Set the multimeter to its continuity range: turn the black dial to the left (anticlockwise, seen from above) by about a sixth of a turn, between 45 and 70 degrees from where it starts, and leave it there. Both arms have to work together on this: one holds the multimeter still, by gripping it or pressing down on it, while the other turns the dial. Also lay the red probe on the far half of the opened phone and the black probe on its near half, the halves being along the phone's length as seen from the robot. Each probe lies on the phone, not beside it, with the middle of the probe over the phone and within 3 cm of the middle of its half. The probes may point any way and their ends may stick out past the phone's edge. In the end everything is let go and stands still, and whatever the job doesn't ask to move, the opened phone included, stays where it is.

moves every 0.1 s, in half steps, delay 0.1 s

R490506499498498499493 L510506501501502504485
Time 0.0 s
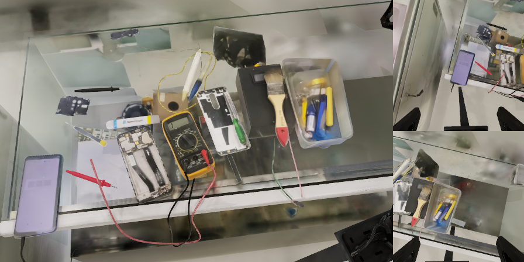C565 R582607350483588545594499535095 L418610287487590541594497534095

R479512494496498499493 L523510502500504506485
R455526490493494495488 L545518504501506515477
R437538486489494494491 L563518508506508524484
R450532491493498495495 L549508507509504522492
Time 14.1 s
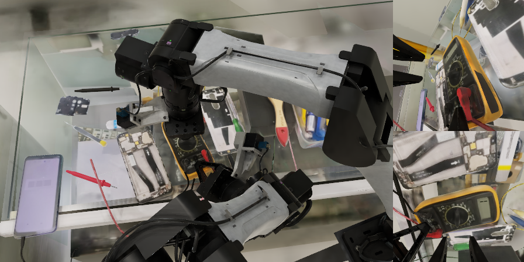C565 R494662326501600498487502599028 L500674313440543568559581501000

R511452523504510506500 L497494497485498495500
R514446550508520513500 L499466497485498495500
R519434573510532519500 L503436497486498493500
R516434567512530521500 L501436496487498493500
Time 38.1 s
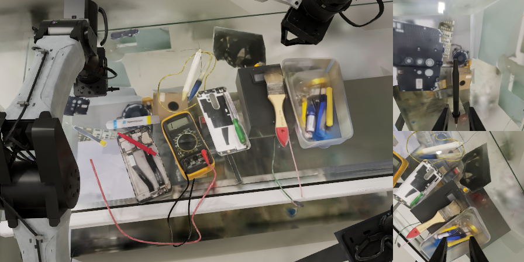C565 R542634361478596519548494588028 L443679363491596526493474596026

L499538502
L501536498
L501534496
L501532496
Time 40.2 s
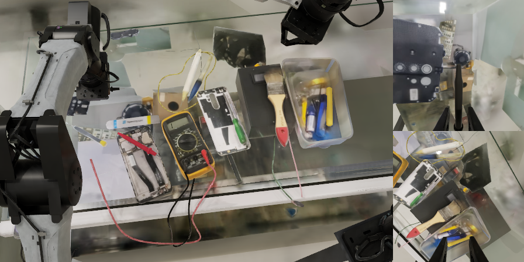C565 R542634361478596519548494588028 L443683363491597525493475597022

L501504498500500500490
L501504498500500500491
L501502498500500500493
L500502500500500500495
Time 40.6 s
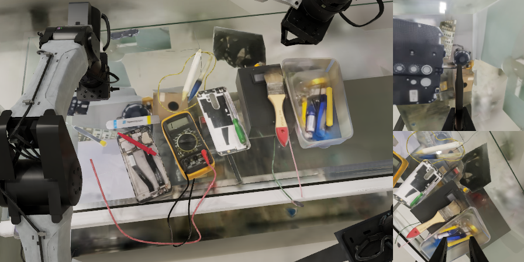C565 R542634361478596519548494588028 L443683363491596525493475596010

L501502498498500499495
L499502496497500501495
L499502496497500501495
L502474494498500499505
L501446492
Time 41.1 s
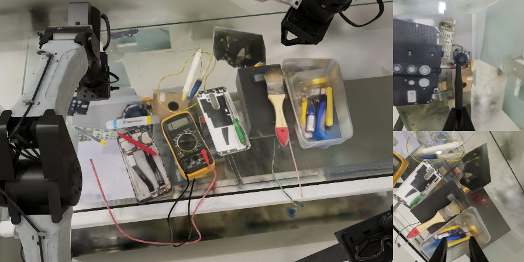C565 R542634361478596519548494588028 L443683363491596525493474596009

L501412490
L503380492
L503358497
L504358489
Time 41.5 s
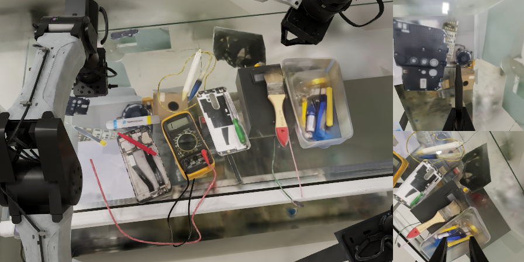C565 R542634361478596519548494588028 L443673363491597523493476597009

L511394476500504500500
L517430464496506501500
L531446448491516501500
L546432442495526502500
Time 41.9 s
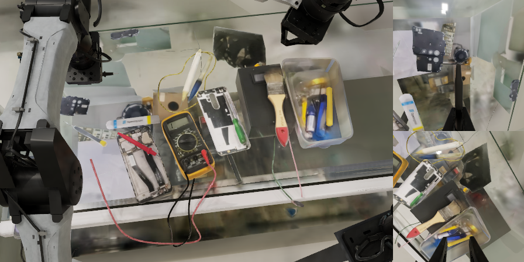C565 R542634361478596519548494588028 L444668359491598519494481598009

L558406438501536504500
L563380442508540503500
L552382455512536502500
L551402452510538501500
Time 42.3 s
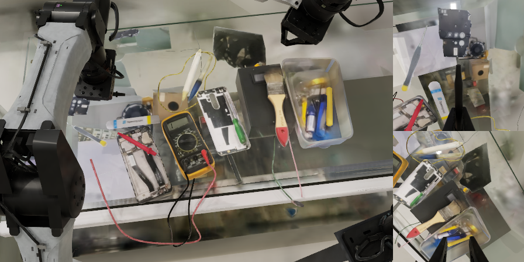C565 R542634361478596519548494588028 L453664349492599513511488599009

L552424442504540501500
L545436450504536499500
L551436452506538500500
L554438449507542498500
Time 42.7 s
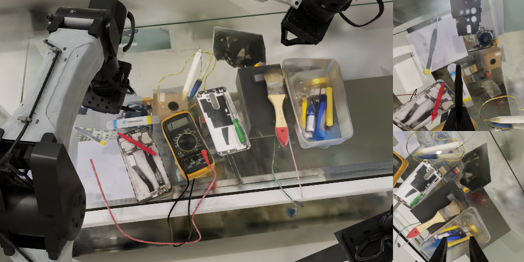C565 R542634361478596519548494588028 L459663339492599507527495596009

L549438458510536497500
L553442457510538497500
L555446452508540496500
L547448457508534496500
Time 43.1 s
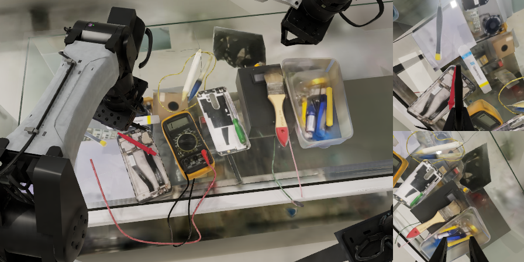C565 R542634361478596519548494588028 L466664330492600503544500590009

L547452453508534494500
L542458447510532495500
L536458453510528495500
L533466455511524493500
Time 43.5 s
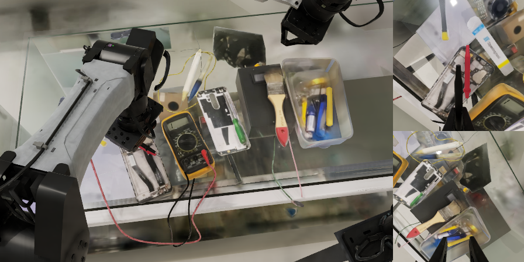C565 R542634361478596519548494588028 L471666318491600499557506582009

L527472459513522492500
L522476461513518492500
L521478471513514492500
L522480487518512492500
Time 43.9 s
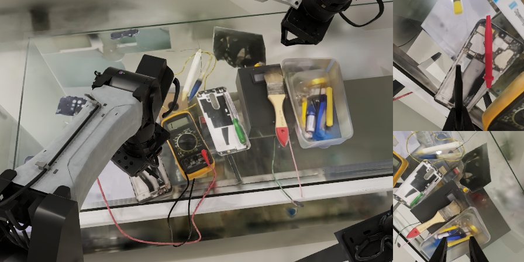C565 R542634361478596519548494588028 L473670310491600497563508577009

L520482490516510491500
L518476496516508491500
L518472509519506490500
L517470512519504490500
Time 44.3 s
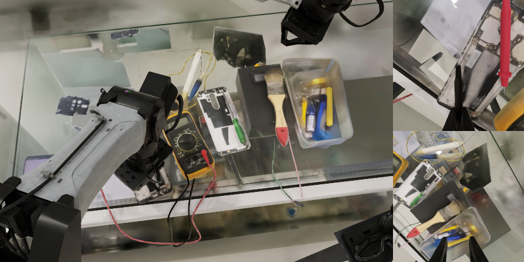C565 R542634361478596519548494588028 L474674306490599497565508575009

L517470512517504489500
L519470513516504491500
L519468513516504491500
L517470512516504491500
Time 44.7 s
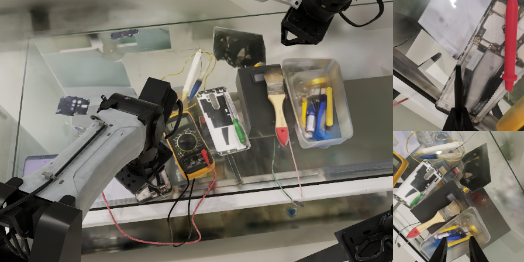C565 R542634361478596519548494588028 L474677306491600498565507575009

L516472514514504490500
L516468514513504492500
L515462516513504492500
L514462514513504492500
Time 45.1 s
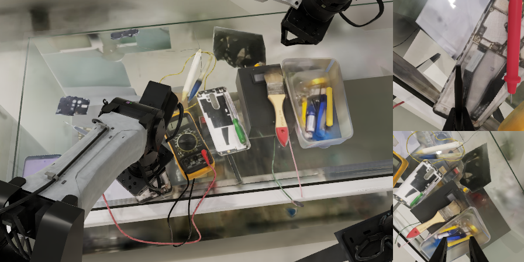C565 R542634361478596519548494588028 L474678306491600499566506575009

L515462512512504491500
L513462511512504491500
L515460512511504493500
L513462511511504493500
